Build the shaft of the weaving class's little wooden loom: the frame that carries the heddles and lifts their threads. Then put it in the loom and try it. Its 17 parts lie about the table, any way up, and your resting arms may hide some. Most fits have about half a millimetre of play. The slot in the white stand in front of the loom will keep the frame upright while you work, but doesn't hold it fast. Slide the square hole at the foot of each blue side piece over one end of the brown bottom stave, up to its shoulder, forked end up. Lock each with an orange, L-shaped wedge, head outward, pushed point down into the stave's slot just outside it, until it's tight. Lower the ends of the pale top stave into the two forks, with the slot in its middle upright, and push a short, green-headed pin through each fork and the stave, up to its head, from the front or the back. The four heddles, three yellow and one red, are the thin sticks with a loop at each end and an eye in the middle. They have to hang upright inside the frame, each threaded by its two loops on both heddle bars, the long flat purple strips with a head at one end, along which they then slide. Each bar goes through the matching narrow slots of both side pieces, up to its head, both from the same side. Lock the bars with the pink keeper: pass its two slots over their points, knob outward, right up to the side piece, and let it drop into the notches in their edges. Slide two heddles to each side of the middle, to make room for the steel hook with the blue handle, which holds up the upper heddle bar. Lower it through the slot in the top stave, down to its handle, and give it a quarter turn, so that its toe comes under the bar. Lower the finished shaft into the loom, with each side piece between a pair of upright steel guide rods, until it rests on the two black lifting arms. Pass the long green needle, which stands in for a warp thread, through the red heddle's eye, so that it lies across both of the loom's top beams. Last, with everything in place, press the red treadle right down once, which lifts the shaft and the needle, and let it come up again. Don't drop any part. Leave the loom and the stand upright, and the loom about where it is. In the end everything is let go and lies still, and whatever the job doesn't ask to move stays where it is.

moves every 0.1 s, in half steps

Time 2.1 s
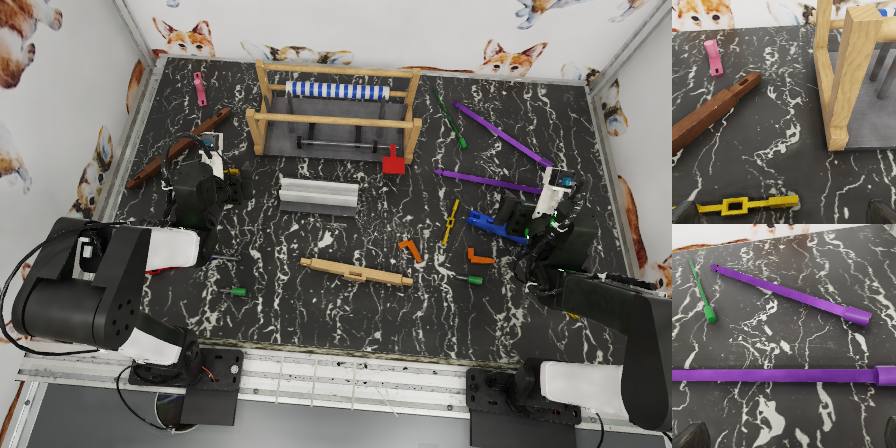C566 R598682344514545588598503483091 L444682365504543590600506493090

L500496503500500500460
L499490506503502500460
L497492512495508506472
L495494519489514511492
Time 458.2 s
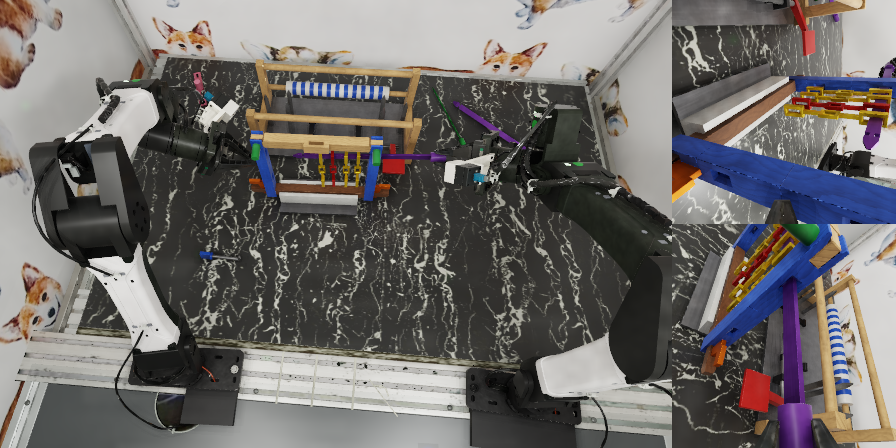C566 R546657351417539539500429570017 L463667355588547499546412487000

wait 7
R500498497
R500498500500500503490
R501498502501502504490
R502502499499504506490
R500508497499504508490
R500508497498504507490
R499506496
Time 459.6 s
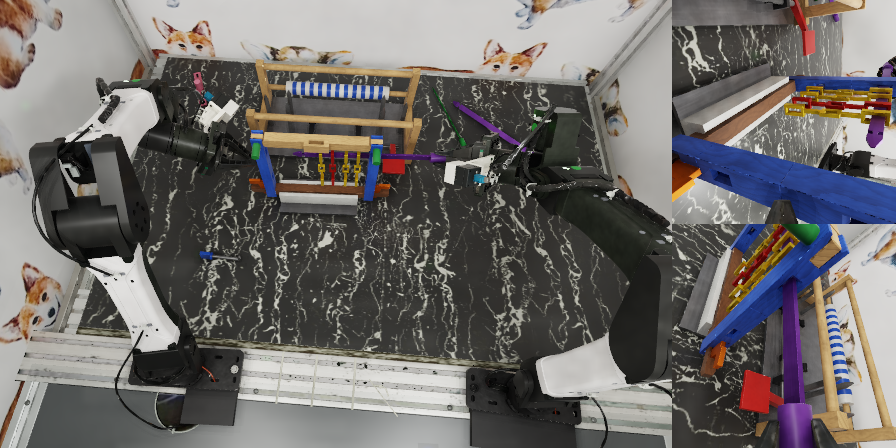C566 R546657351416537540502429570017 L463667355588547499546412487000

R499504496
R499502496
R498504497
R498504497
R496504498
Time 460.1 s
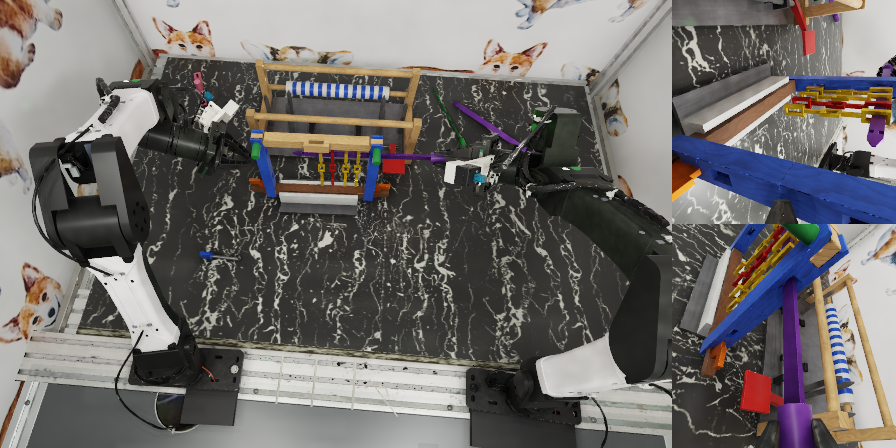C566 R546658351416537540503430571017 L463667355588547499546412487000

R492502499
R490502500
R486502501
R484502499
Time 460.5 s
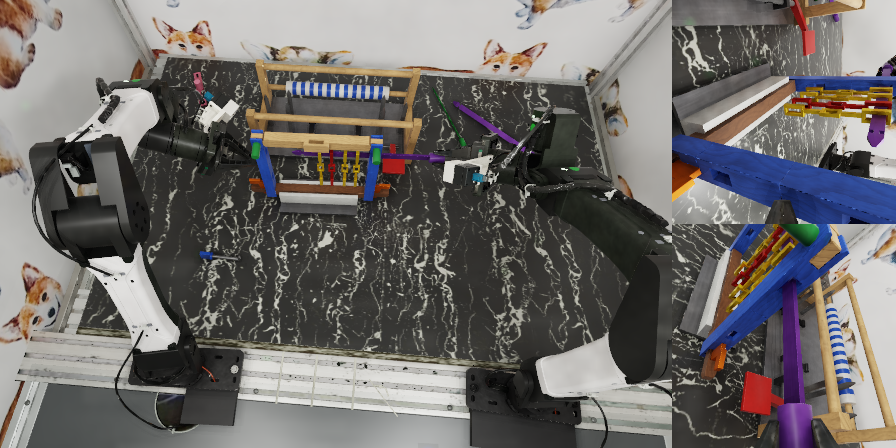C566 R546658351416537540503430571017 L463667355588547499546412487000

R484502499
R489502499
R492502499
R493502498
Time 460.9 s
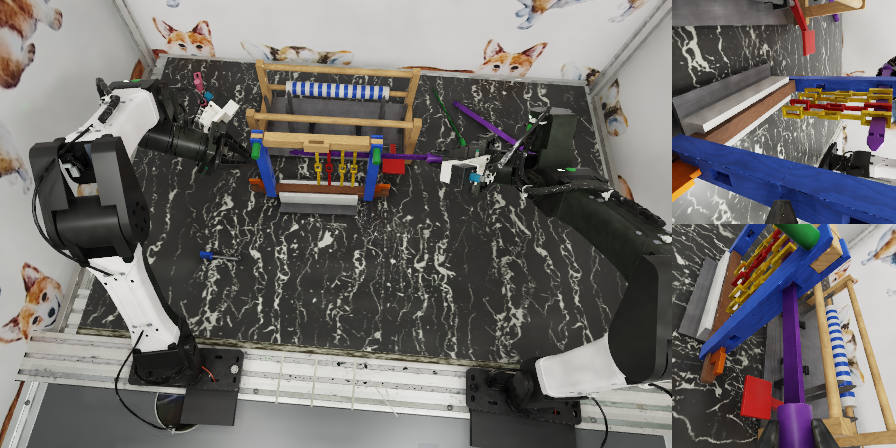C566 R545658351416537540504430571017 L463667355588547499546412487000

R494502499
R493502498
R494502499
R493502498
R493502498
R494502499
R494502499
R494502499
R494502499
R493502498
R496502498
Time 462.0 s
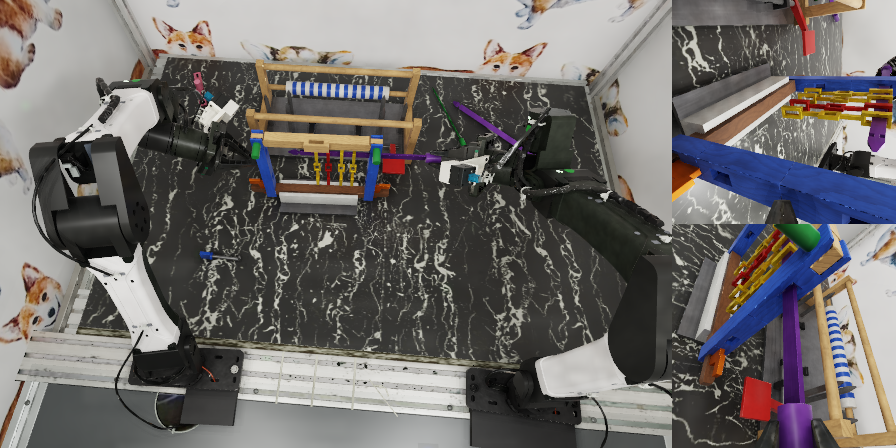C566 R544658351416536540504430571017 L463667355588547499546412487000

hold
hold
hold
R500500503
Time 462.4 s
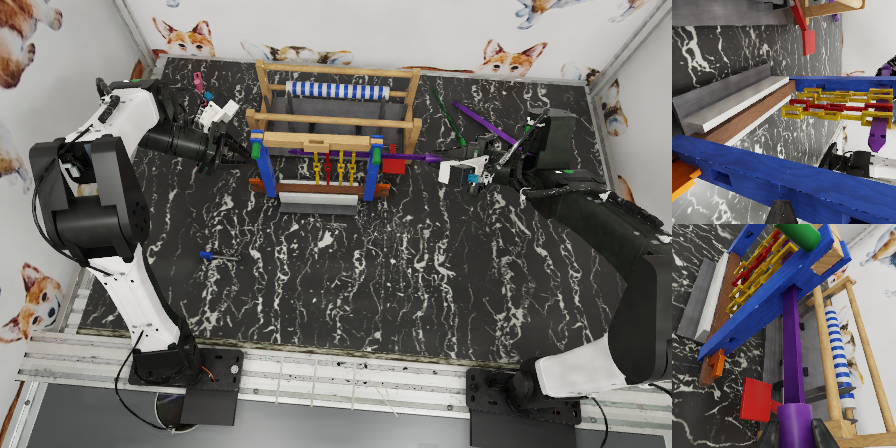C566 R544658351416536541504430571017 L463667355588547499546412487000

R499498506497500500490
R498498507
R493498508494500499490
R488500507
R485504507497502500490
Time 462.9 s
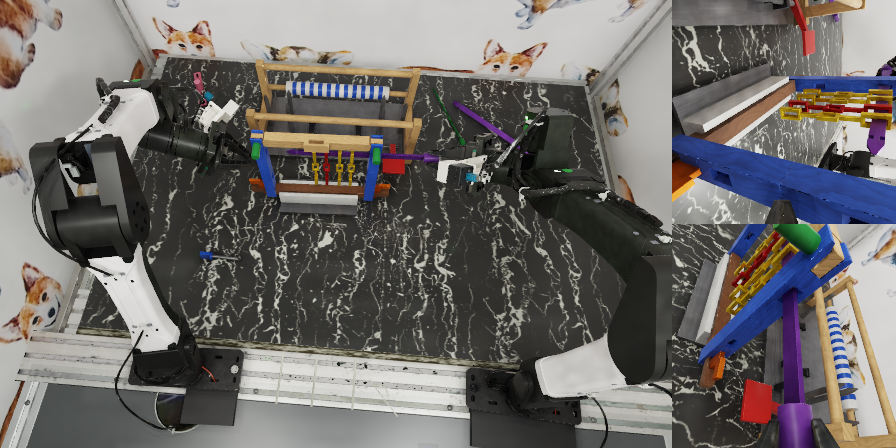C566 R543658351416537540504430572017 L463667355588547499546412487000

R488506507
R488506507
R486508505
R486508505
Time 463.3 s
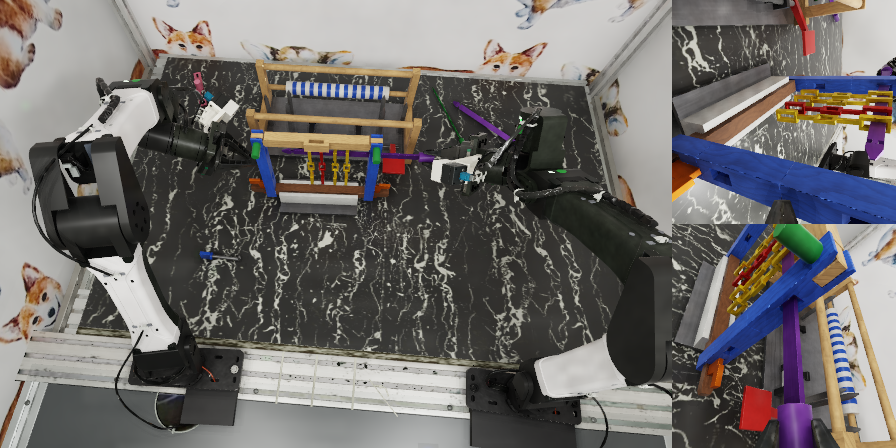C566 R541658351416537541504430572017 L463667355588547499546412487000

R485506504
R484506505
R486506505
R484504505
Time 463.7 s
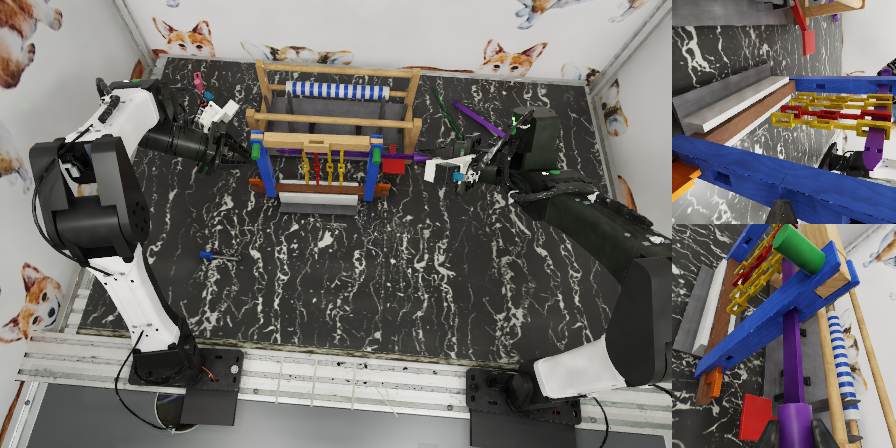C566 R538658351417537541504431572017 L463667355588547499546412487000

R484504505
R486504505
R485502504
R484502502501498502490
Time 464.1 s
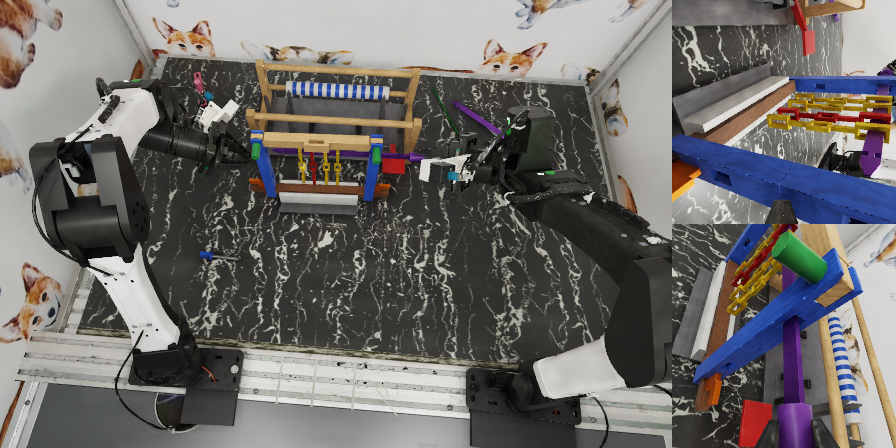C566 R537658352417538541504431572017 L463667355588547499546412487000

R487502503
R491502502
R495502504
R495502504
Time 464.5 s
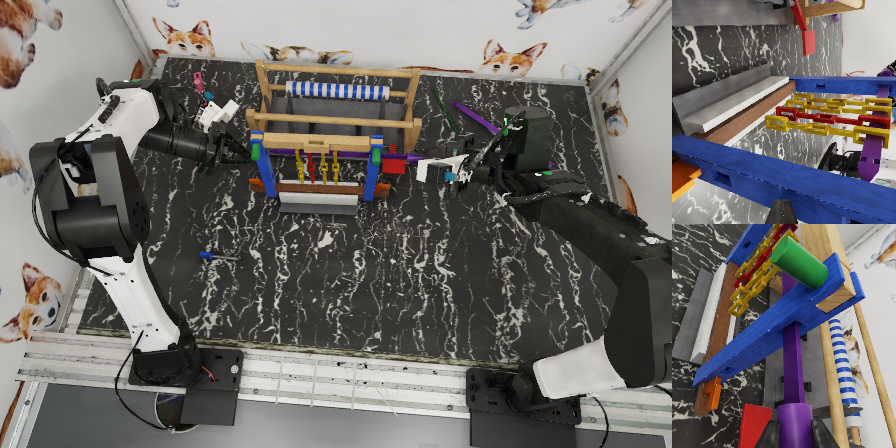C566 R536658351417538541504431572017 L463667355588547499546412487000

R495502504
R495502504
R495502504
R497502502
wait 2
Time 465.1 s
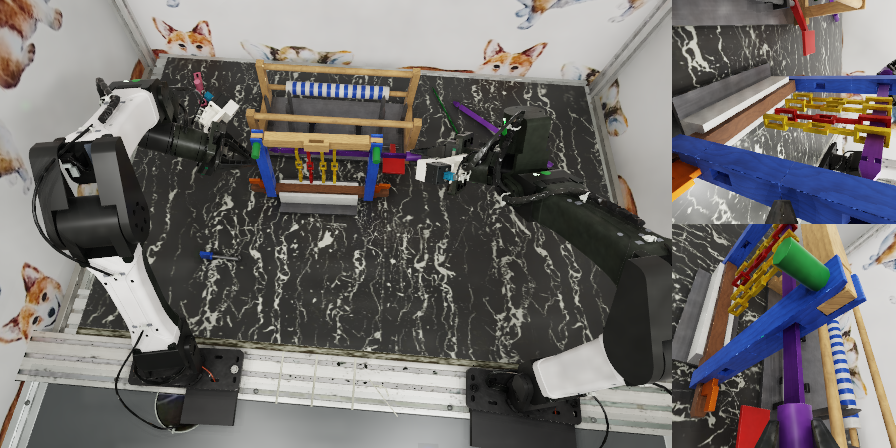C566 R535658352417537541504430571017 L463667355588547499546412487000

hold
hold
hold
hold
hold
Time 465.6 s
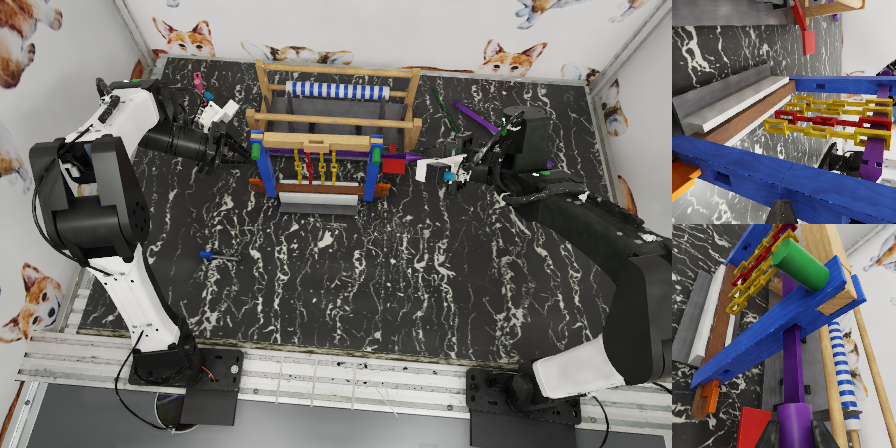C566 R535658352416537541504430571017 L463667355588547499546412487000

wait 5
R500496503
R499490506503500500490
R499484508
R495484509
R493484511
R489484509504498502490
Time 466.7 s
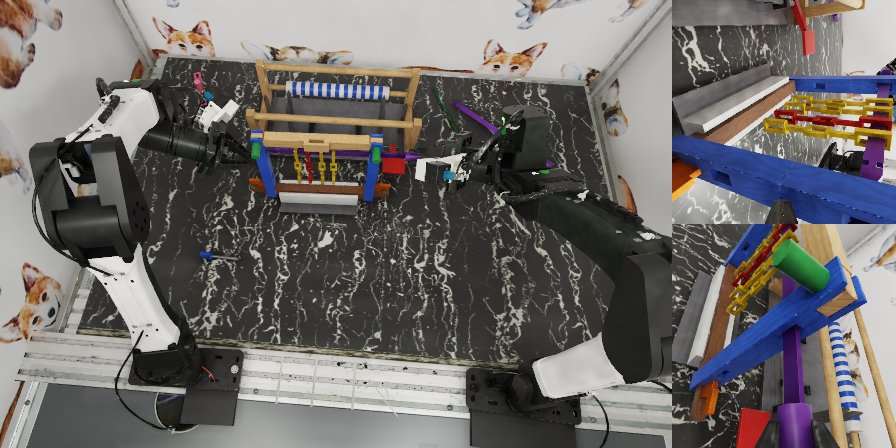C566 R535658352416537540504430572017 L463667355588547499546412487000

R485484509
R482484509
R479482512
R483482511
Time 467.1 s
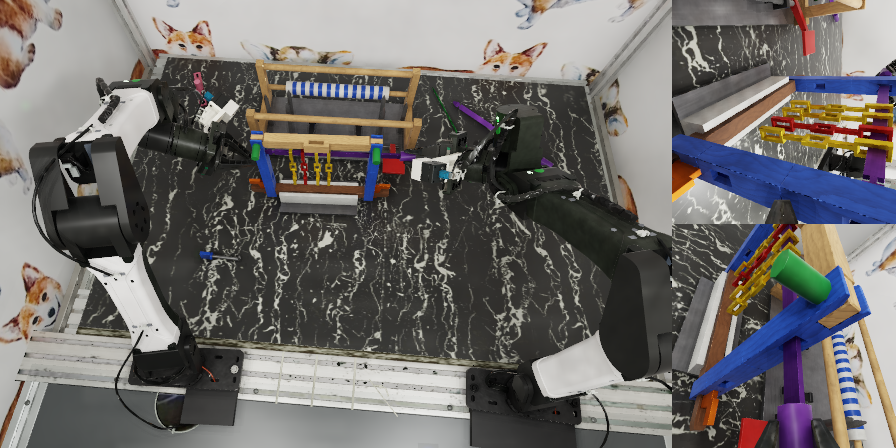C566 R532658352415536539503431572017 L463667355588547499546412487000

R484482512506502501490
R483482511507502499490
R486482511507502499490
R485482509507502499490
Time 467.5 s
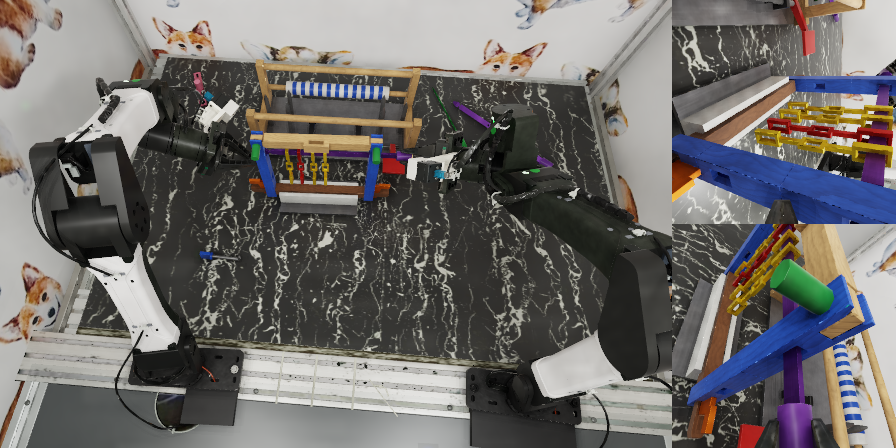C566 R531658352415536539503431572017 L463667355588547499546412487000

R481482508
R484488505503500500490
R488492501
R493498501500500500490
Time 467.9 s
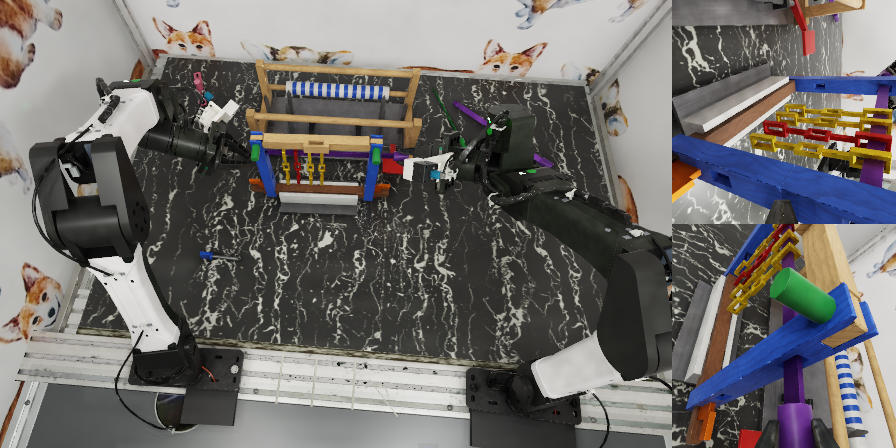C566 R530658352415537539503431572017 L463667355588547499546412487000

R494500499
R494500499
R494500499
R494500499
R494500499
R494500499
R494500499
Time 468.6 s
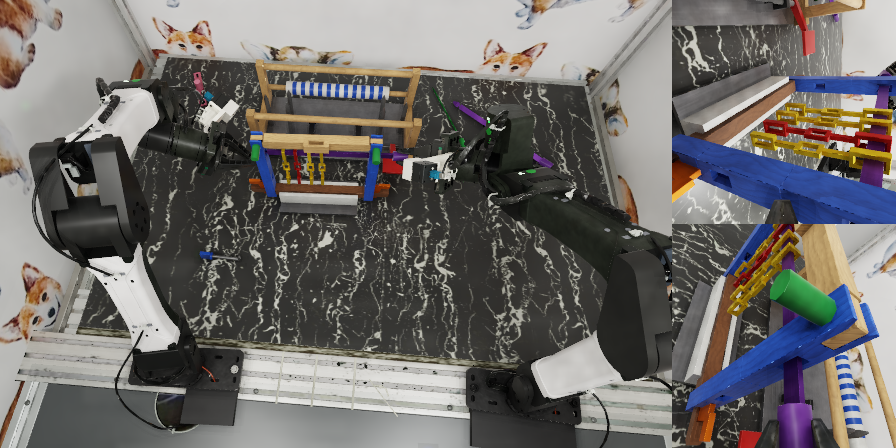C566 R529658352415537539503431572017 L463667355588547499546412487000

hold
hold
hold
hold
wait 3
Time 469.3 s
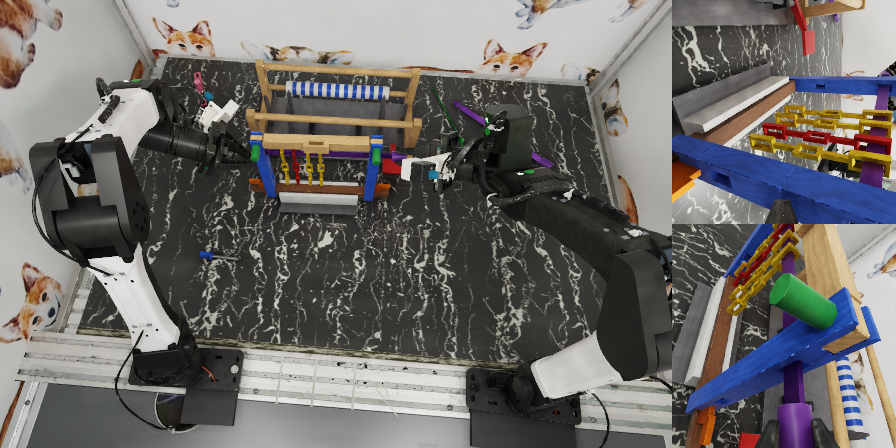C566 R529658352415537539503431572017 L463667355588547499546412487000

R502500499500500500530
R502500499500500500530
R503500500500500500524
hold
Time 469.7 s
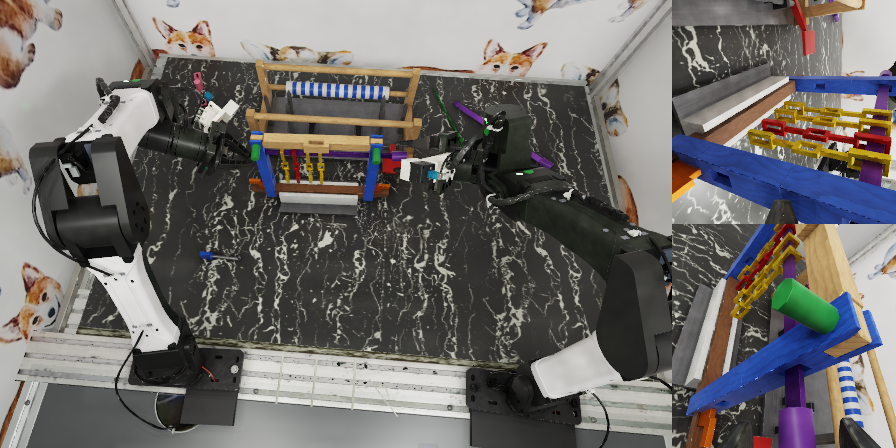C566 R528658352415536539503431572045 L463667355588547499546412487000

R504500502
R504500502
R508494497
R511488494503498500500
R523484490
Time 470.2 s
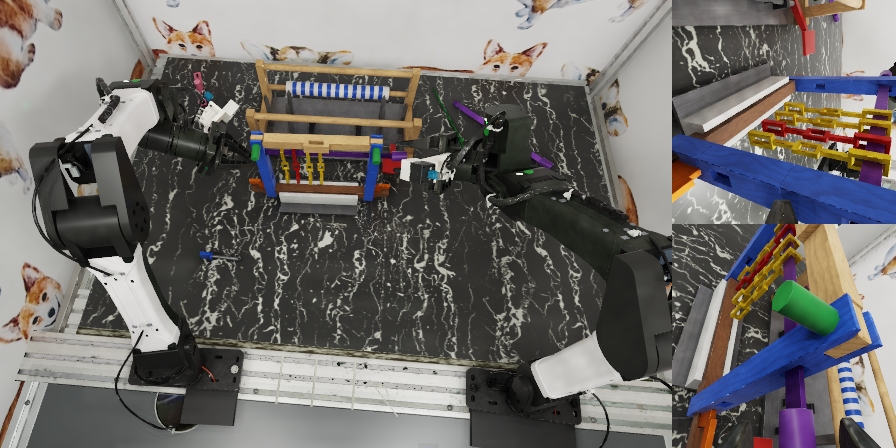C566 R528658352415536538503431572045 L463667355588547499546412487000

R533482484
R545472486
R554460488506502498500
R560474512499510493500
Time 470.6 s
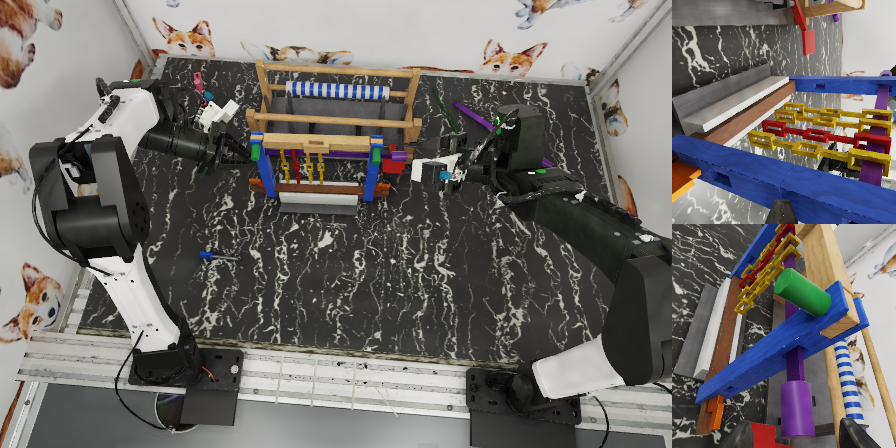C566 R533656351415536538503432573045 L463667355588547499546412487000

R564490534493518488500
R550494535493516491500
R557506544486522488500
R568520551477528487500
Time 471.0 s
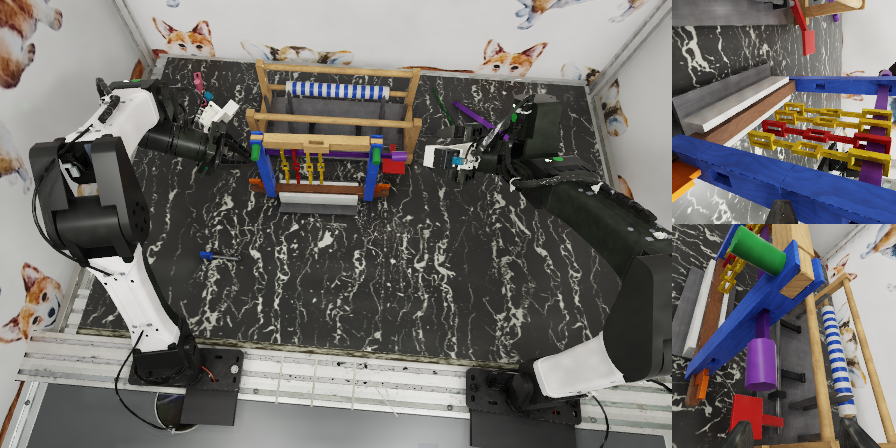C566 R539655356419540542507435576045 L463667355588547499546412487000

R563516545480526488500
R572516548477528487500
R577518547475528487500
R578518548475528487500
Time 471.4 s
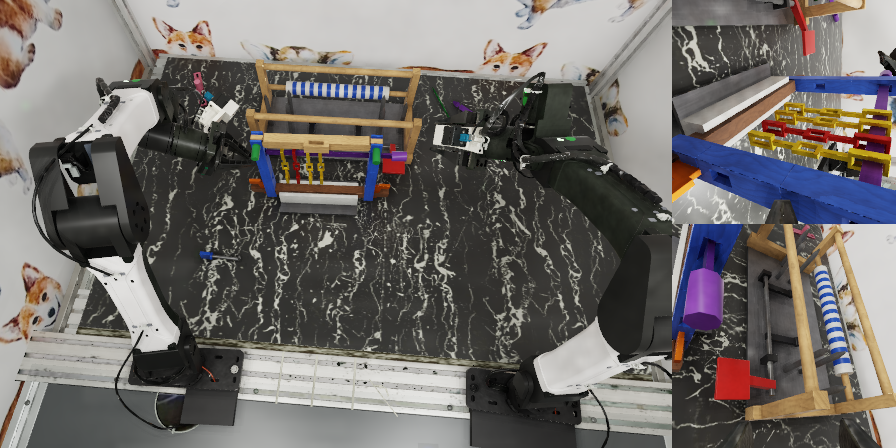C566 R548657364426548547513442580045 L463667355588547499546412487000

R587524547473532485500
R590528541472532486500
R584526536472530486500
R590526534472530486500
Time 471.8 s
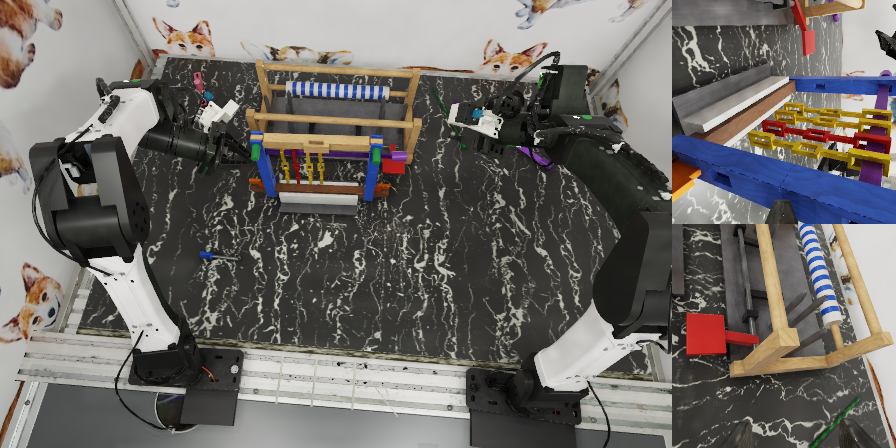C566 R559660372435557551522450584045 L463667355588547499546412487000

R593528529469530486500
R588528523472528486500
R593532519469528486500
R595534512467530487500
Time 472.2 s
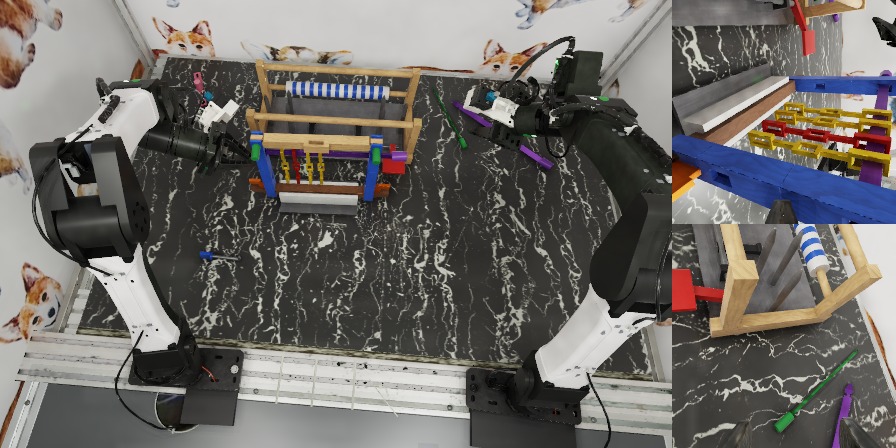C566 R570663377445566551530459586045 L463667355588547499546412487000

R589530510470528488500
R595532502467528487500
R597534498467528487500
R592532497469526489500
